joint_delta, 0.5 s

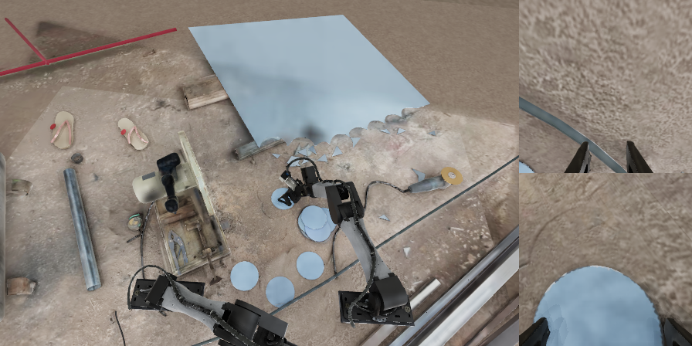R joints 16 188 131 -5 -31 -29, 516 -67 23, 23 61 -76, 82 -54 -18, 93. L joints -109 151 62 -3 0 0, -102 15 71, 1 2 -100, -95 32 0, 31. Camera -111 44 1224, 52 1 -85, 5 -100 2

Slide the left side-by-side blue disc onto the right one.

R503512481467486439500 L500500500500500500501
